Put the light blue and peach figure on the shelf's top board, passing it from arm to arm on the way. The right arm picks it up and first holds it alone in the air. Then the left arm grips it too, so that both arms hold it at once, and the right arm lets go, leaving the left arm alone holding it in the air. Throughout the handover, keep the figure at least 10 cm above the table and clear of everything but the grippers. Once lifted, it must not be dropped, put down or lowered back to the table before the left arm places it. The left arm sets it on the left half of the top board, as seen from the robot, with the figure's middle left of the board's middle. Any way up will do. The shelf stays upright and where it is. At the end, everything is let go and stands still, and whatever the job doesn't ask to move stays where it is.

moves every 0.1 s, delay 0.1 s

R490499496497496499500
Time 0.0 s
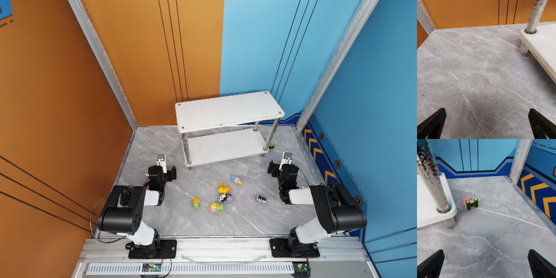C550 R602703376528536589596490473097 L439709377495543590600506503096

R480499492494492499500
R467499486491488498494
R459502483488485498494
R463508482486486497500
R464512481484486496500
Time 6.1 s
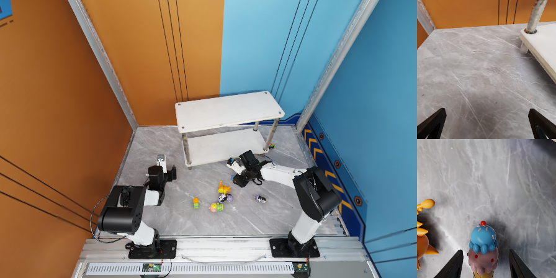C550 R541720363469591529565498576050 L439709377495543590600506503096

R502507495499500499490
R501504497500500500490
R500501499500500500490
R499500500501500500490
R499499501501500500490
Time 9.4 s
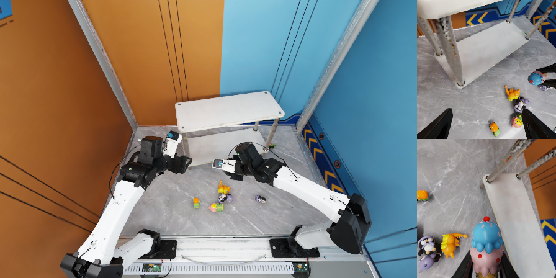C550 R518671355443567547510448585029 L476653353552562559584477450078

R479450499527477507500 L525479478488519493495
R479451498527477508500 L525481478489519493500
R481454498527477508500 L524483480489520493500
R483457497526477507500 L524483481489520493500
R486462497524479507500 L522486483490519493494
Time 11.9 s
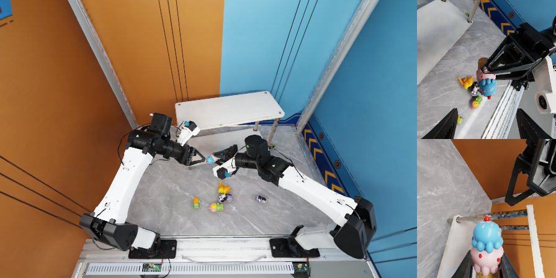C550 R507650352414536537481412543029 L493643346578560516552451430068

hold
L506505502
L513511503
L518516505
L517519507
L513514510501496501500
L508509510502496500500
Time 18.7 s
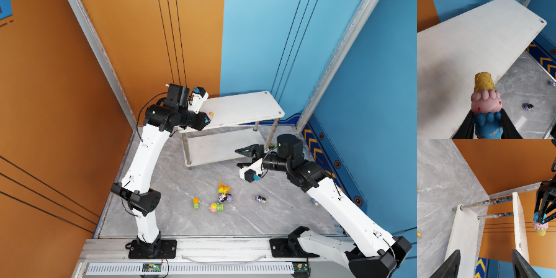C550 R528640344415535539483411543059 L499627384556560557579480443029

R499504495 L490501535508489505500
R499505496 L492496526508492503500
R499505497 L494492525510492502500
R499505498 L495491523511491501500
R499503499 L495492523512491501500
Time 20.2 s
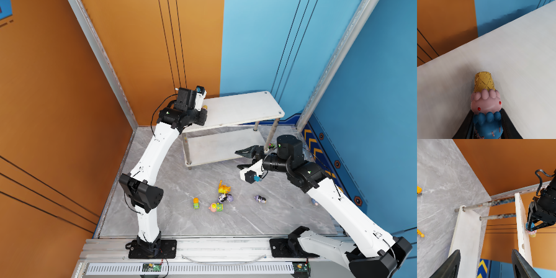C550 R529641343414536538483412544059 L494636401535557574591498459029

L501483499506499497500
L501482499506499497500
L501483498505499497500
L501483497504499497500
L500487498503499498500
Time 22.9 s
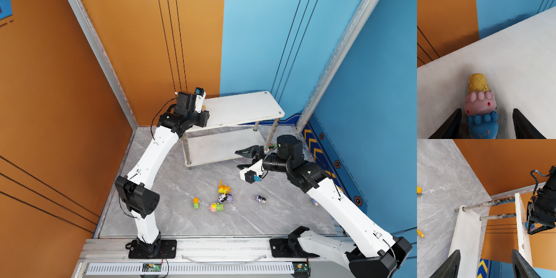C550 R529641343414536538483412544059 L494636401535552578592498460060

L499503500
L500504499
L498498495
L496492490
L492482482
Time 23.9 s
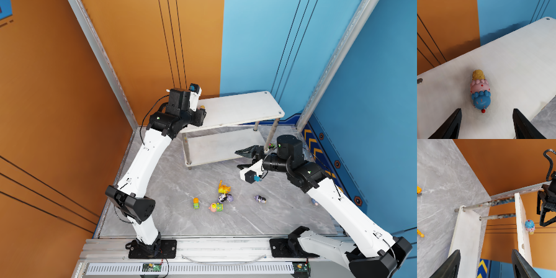C550 R529641343414535538483412544059 L489622391536548580592498460060

L492493482495500502500
L495504490494500503500
L498511495494500503500
L499512498495500502500
L500511500496500502500
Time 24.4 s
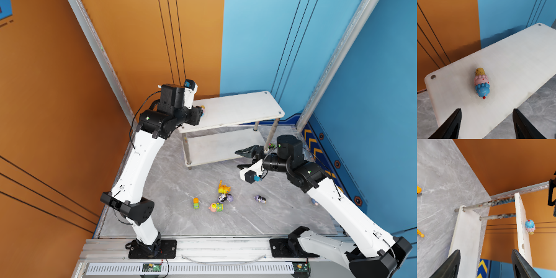C550 R529641343414535538483412544059 L487618386536549579592498460060

L501510501496500502500
L501509501497500502500
L501507502
L501505503
L501504504
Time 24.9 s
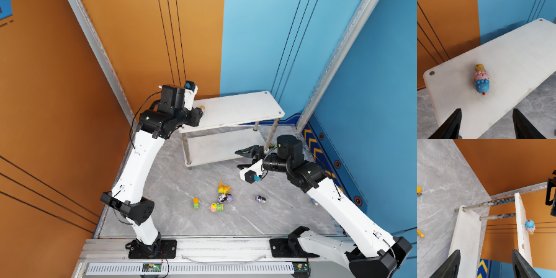C550 R529641343414535538483412544059 L487619385535551578592498460060

L501503503
L500501502
L500498500
L500497500
L500497499
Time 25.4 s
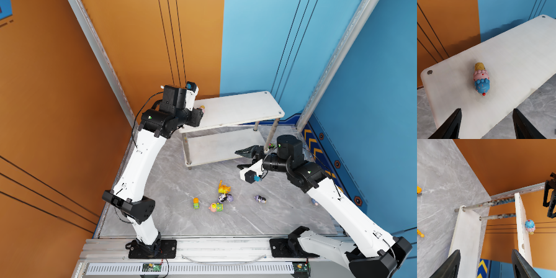C550 R529641343414535538483412544059 L488621386535553578592498460060

L500497499
L500497499
L500497500
L500497500
L500497500
L500497500
L500497500
L500498500
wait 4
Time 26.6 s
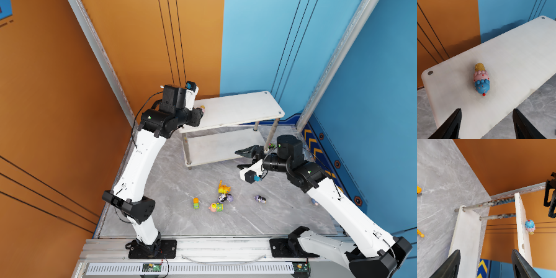C550 R529641343414535538483412544059 L488620386535552578592498460060

hold
hold
hold
hold
hold
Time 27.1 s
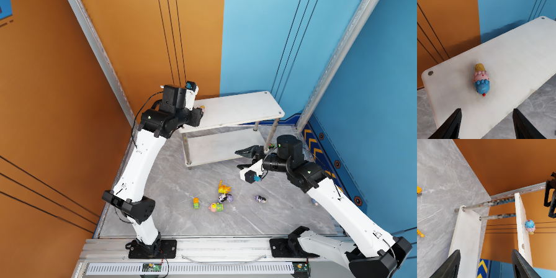C550 R529641343414535538483412544059 L488620386535552578592498460060

done
